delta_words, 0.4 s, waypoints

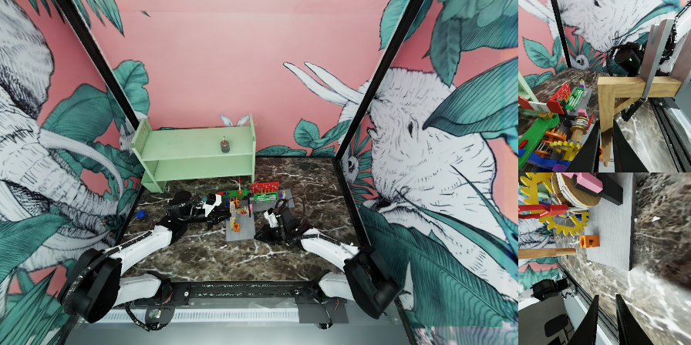R 15 817 305, -71 70 12, 70 71 3, 20. L -100 693 356, 97 18 19, 20 -6 -98, 14. Camera 891, 2 77 63, 100 -2 0

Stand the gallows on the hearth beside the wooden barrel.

R right 0 close 1 L right 9 up 8 away 3 tipaway 5 cw 6 tipright 5 close 14
